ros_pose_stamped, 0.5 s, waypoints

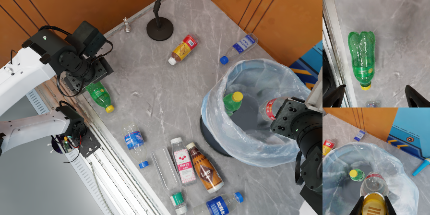R 443 -80 335, 62 28 -73, 47 -88 6, 28. L 161 358 126, 13 12 -98, 99 -8 12, 89. Camera 148 -1 747, 18 23 -96, 77 -63 0
right_pose: {position: {x: 0.4426, y: -0.0796, z: 0.3355}, orientation: {x: -0.901, y: -0.237, z: -0.359, w: 0.059}}
right_gripper: {position: 0.0284}
left_pose: {position: {x: 0.1607, y: 0.3581, z: 0.1259}, orientation: {x: -0.729, y: -0.679, z: -0.089, w: 0.002}}
left_gripper: {position: 0.0885}

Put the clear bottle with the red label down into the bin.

right_pose: {position: {x: 0.4405, y: -0.0738, z: 0.3368}, orientation: {x: -0.897, y: -0.247, z: -0.360, w: 0.067}}
right_gripper: {position: 0.0230}
left_pose: {position: {x: 0.1377, y: 0.3699, z: 0.1087}, orientation: {x: -0.729, y: -0.678, z: -0.075, w: 0.050}}
